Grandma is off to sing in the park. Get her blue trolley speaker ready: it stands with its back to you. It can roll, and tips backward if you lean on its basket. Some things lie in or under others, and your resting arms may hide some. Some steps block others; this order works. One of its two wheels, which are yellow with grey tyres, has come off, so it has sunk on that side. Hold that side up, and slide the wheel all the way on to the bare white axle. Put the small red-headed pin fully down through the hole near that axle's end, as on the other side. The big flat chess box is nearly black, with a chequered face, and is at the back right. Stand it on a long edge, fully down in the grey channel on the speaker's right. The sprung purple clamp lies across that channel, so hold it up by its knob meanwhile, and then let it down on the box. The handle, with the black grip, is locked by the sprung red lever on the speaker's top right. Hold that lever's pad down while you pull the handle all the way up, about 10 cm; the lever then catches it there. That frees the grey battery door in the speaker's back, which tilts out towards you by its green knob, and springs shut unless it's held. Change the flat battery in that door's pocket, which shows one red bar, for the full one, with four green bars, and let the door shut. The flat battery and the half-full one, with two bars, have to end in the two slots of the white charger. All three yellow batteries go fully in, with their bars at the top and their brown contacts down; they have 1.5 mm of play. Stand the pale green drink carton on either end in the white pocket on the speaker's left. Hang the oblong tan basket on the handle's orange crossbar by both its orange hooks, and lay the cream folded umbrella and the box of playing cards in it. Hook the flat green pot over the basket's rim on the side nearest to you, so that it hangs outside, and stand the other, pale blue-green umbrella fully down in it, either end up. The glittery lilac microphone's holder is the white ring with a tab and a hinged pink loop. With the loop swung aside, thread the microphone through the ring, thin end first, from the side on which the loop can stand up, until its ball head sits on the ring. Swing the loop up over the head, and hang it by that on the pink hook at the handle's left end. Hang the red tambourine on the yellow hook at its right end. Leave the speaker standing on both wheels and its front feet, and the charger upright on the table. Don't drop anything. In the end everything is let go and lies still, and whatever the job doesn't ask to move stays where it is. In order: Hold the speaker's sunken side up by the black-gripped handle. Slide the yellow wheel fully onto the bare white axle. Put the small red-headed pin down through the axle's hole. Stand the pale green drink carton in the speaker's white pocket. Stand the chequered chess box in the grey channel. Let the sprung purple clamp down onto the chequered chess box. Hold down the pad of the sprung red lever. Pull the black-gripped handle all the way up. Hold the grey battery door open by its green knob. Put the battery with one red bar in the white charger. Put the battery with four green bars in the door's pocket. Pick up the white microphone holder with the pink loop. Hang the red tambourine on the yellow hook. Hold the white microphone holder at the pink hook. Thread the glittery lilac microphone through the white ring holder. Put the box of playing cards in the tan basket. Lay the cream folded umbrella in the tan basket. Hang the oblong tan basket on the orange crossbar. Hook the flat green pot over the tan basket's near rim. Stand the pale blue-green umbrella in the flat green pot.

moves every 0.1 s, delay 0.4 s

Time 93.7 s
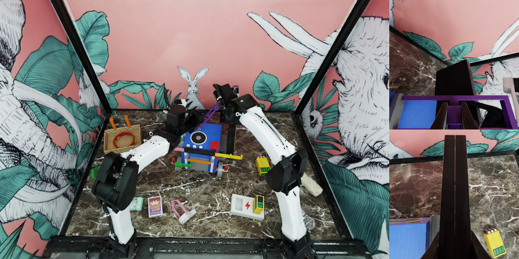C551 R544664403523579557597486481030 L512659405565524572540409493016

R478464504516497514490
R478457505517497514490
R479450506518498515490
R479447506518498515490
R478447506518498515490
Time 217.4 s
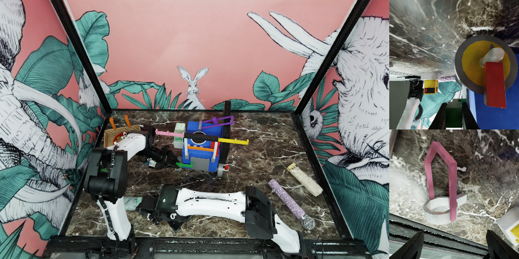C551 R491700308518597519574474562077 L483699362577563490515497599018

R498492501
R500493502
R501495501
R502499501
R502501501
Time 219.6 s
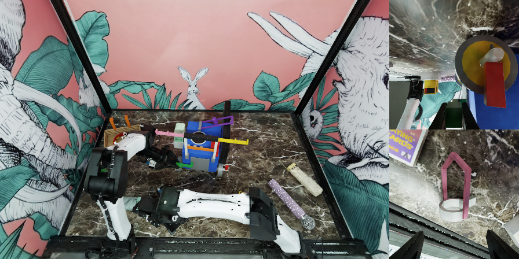C551 R489699308512597520575478562077 L483699363576564491515497599022

L503497498499500497500
L503497498499500497500
L503498498499500497500
L490489500
L478480501
L479481501
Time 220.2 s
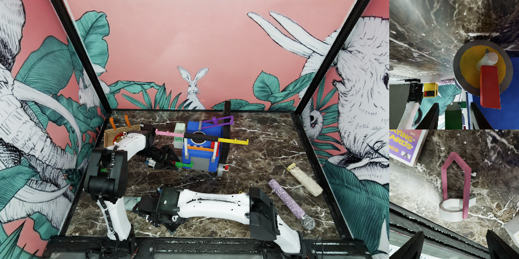C551 R489699308512597520575478562077 L483700363575565491515497599037

L473479503503504500500
L471480500504507502500
L476484499504507502500
L477496500507511504500
L481509499509515506500
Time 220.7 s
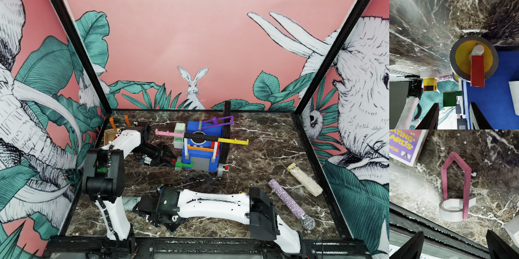C551 R489699308512597520575478562077 L476693365577564493514494599037

L479513503513519508500
L476513506517520509500
L474512507518521510500
L474512507518522510500
L474512508518523510500
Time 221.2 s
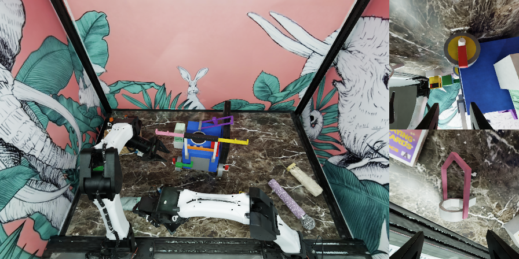C551 R489699308512597520575478562077 L470689368575566492525482595037

L474513508517524510500
L473513508517524510500
L473513508516524510500
L473513507516525510500
L473513507516525510500
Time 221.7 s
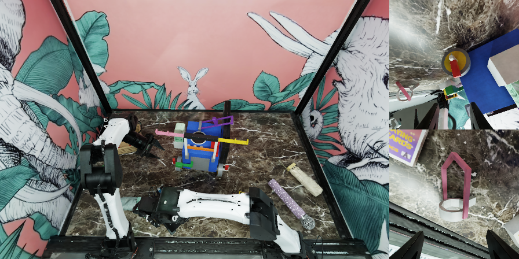C551 R489699308512597520575478562077 L462690373568573493548463579037

L473513507515526510500
L472513508515526510500
L472513508514527510500
L472512508514527510500
L472512507513527510500
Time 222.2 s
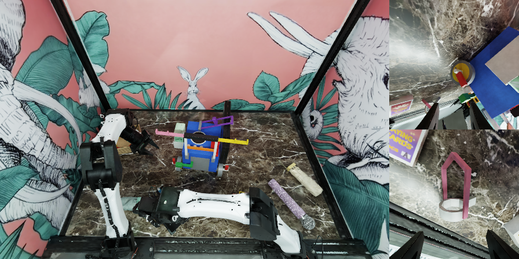C551 R489699308512597520575478562077 L455692377560580494569452554037

L472512507513527510500
L472512507512528510500
L471512507512528510500
L471512508511528510500
L471511507511528509500
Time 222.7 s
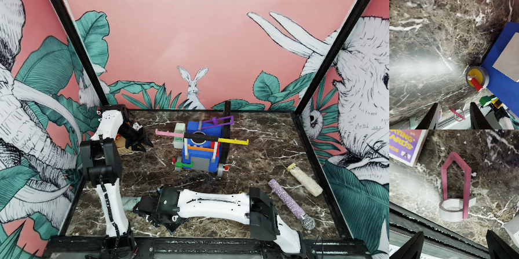C551 R489699308512597520575478562077 L447694382551586495585451521037

R501509500 L471511507510529510500
R502519501 L472512506510529510500
R502524502 L472512506509529510500
R498521503500500503500 L472512506509530510500
R494516504501500505500 L471512507508530510500
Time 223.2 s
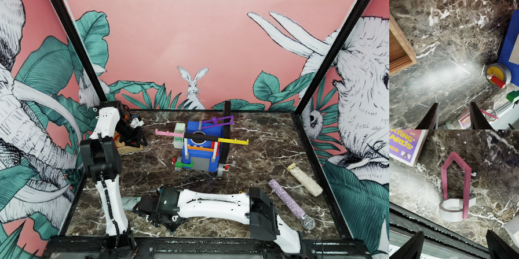C551 R489699308513597520575478562077 L438695386542590496589457486037

R493513505501500505500 L470513507508530510500
R493510506501500505500 L470513506507530510500
R493509506501500505500 L471514505506530510500
R495511506501500504500 L471514505505530510500
R496511506501500503500 L471514505505530510500
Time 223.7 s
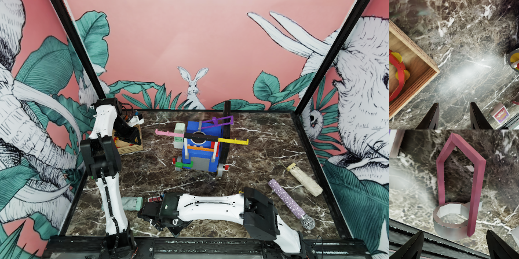C551 R492710308516597519574476563077 L430697391533594497582470452037

R496507505501500503500 L471515505504530510500
R495503504501500503500 L471516504503530510500
R496500503 L478513501501523508500
R496499502 L480514500500521507500
R497499502 L481513499500520507500
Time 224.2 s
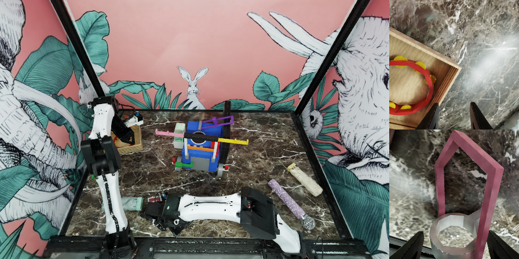C551 R492714309513597519575477563077 L421699395524597499563483424037

R498499502 L480513501500519507500
R499499502 L483512499499514506500
L484511500499513506500
L485511498498512505500
L484512499499513505500
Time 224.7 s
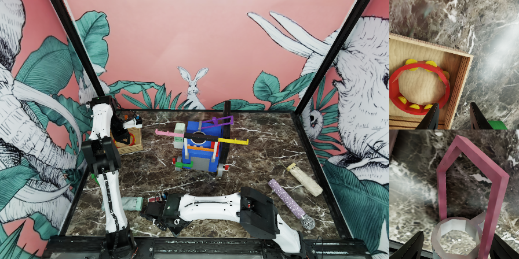C551 R491715309512597520575478563077 L416702397517599499543491410037

R499498500 L484513499498513505500
L484513498498512506500
L487512499498509505500
L490510497497506504500
L491510497497504503500
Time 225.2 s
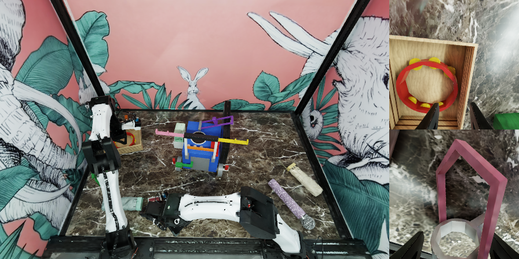C551 R491715310512597520575478562077 L412703398513599499530495405037

L492510497497502503500
L493510496497502502500
L493510496497501502500
L494509496497501502500
L495508497497500501500
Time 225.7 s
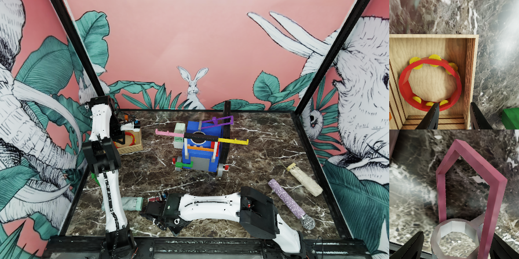C551 R491715310512597520575478562077 L411703399511599499524497403037

L498506498
L500502499
L500497500
L501494501
L501494501
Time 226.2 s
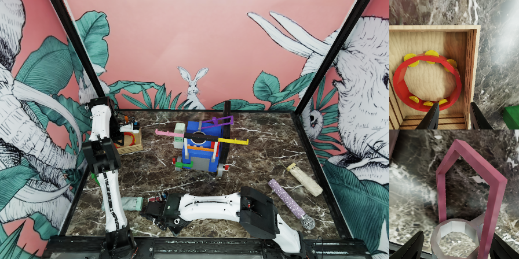C551 R491715310512597520575478562077 L409707398509599496523494403037

L500495501
L501497501
L501498500
L501498501
L501498501
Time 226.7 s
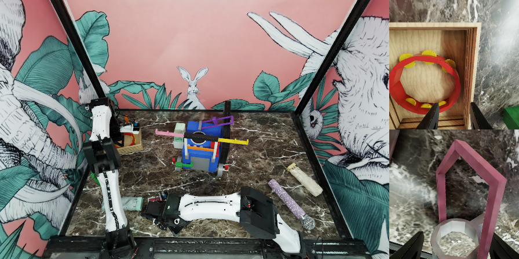C551 R491715310512597520575478562077 L409706398509599496523494403037

L500498501
R500500500499500500492 L502499500501500500492
R500500500500500500492 L503501500501500500492
R500500499500500500484 L504509499501500500488
R500501500500500500484 L504511502503500501492
R500501500499501500484 L504507502504500501495
R500501500499501500484 L504502502505500501500
R500501499499500500484 L502500503504500501500
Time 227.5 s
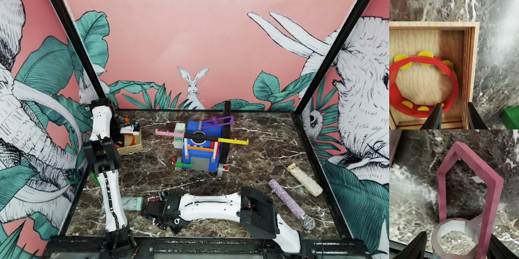C551 R491714310511597520575478562064 L409709396510599493523491403026

R500501499500500500484 L502501503504500501500
R500501499500500500492 L502503503503500501500
R500501499499500500492 L502505502
R500501499499500500492 L502502502
L502501502
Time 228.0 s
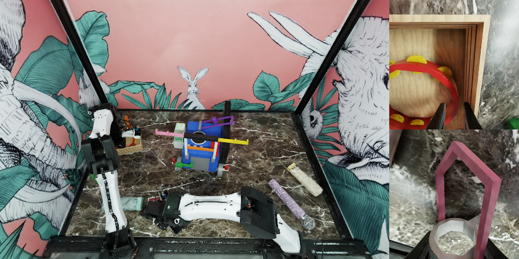C551 R491714310511597520575478562053 L409714395510599494523492403022

L502501502
L502502502
L502500502
L502497502
L502495502
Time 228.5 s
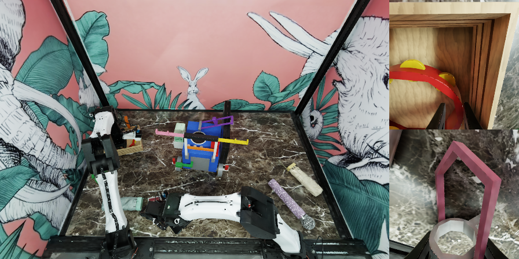C551 R491714310511597520575478562053 L409718396510599494523492403022

L502495501
L502495501
L502495502
L502494501
L502495501
L502495501
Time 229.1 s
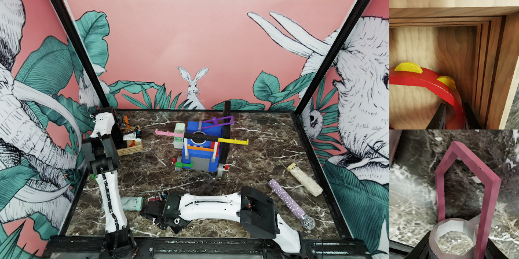C551 R491714310511597520575478562053 L409719396509599495523493403022

L501497501
hold
hold
hold
R500486500 L500501499500500500492
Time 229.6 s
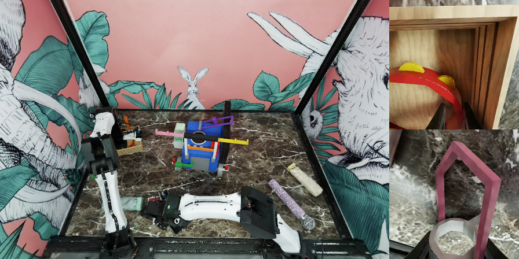C551 R491714310511597520575478562053 L410718396509600496523494403022

R500471500 L500501497500500500492
R508459502501502500490 L500501498500500500488
R517454504501503501490 L500499500501500500490
R525457504501504500490 L499498502501500500492
R532463507500506500490 L500500500500500500493
R538472507500507500490 L500500500500500500495
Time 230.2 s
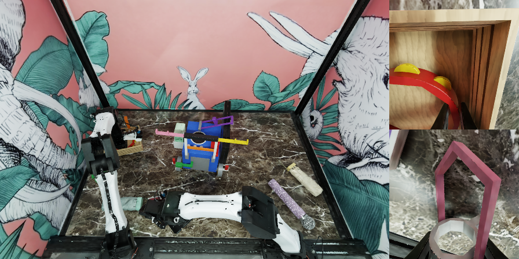C551 R489709310510598519576480562053 L410718395509599495523493403010

R544477508500509499490 L500501500500500500495
R534485505500507499490
R530484507501507501490
R532484508501508502490
R538481510501509502490
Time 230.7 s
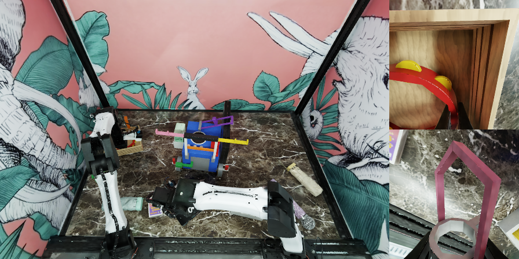C551 R502693312508598517581484557053 L410718395509600496524494403008

R529484510502508502490
R529484509502508503490
R532487508502508502490
R539485509502510502490
R530487508503508502490
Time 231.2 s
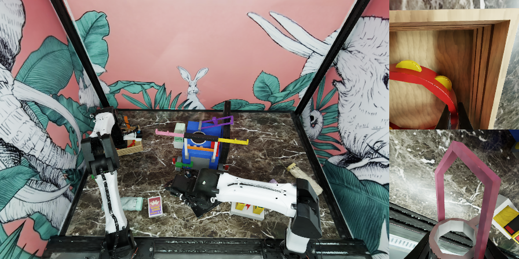C551 R513685316505599517586488550053 L410718395509600497524495403008

R532489506502508502490
R536494504501507501490
R543494503501508500490
R533495503501506500490
R532498502500505500490
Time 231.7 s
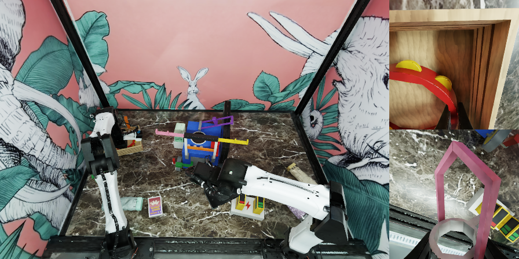C551 R524679319501598518591492541053 L410718395509600497524495403008

R535503503499504499490
R543506504498505499490
R533503503499503499490
R531504506498502500490
R531507510497502500490
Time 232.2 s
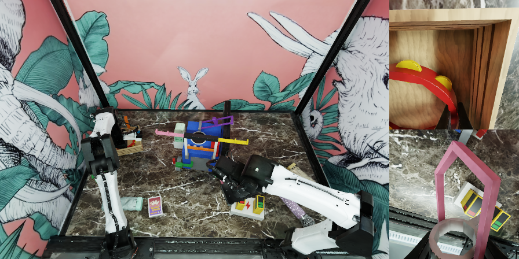C551 R539676320499598518595495532053 L410718395509600497524495403008

R538510515496503500490
R527507511
R523505514499499501490
R523505519499499501490
R531506526499502502490
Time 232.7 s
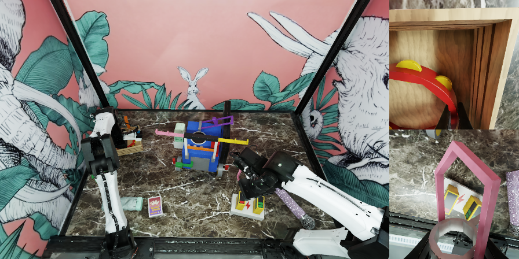C551 R557677324499599515598498520053 L410718395509600497524495403008

R523506520
R519507522499499501490
R519508525498500501490
R526510533498504502490
R519507528
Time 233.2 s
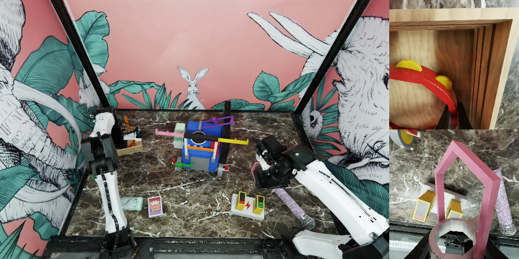C551 R569677331498599513599500512053 L410718396509600497524495403008

R516506529501501503490
R516506529501501503490
R518507531500503503490
R517508528500503502490
R511506522
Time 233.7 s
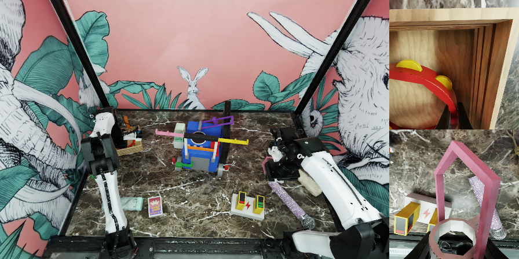C551 R578679338497600509600502506053 L410718396509600497524495403008

R508506519501500502490
R508505517500500502490
R507506516500501502490
R506506515
R505506513500500501490
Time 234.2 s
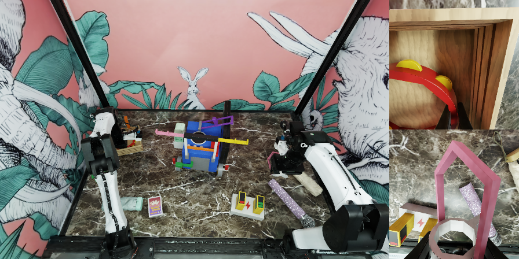C551 R585682345495600508600505499053 L410718396509600497524495403008

R505505514500500501490
R506505514500501501490
R505505513
R503505510
R501504509
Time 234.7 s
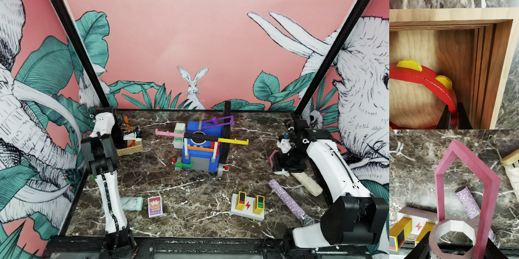C551 R588683348493599507600507497053 L410718396509600497524495403008

R500503508
R500503508
R500503508
R500503508
R500503506
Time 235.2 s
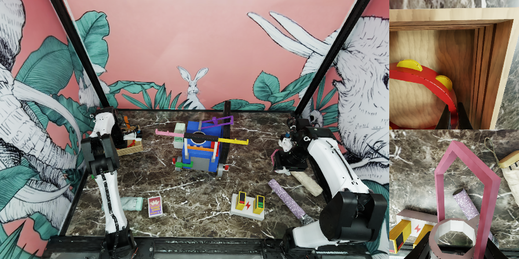C551 R589683349492599507600508496053 L410718396509600497524495403008

R500502504
R500501502
hold
hold
hold
hold
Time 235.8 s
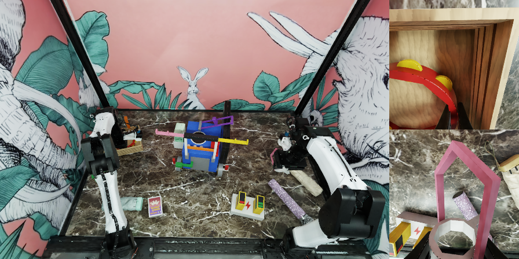C551 R590684351492599507600508496053 L410718396509600497524495403008

L500489499
L500478499
L500466500503500501493
L499457504509500502493
L499451507515500504493
L499444508520500505493
L509449505520501503493
L520459501519502500493
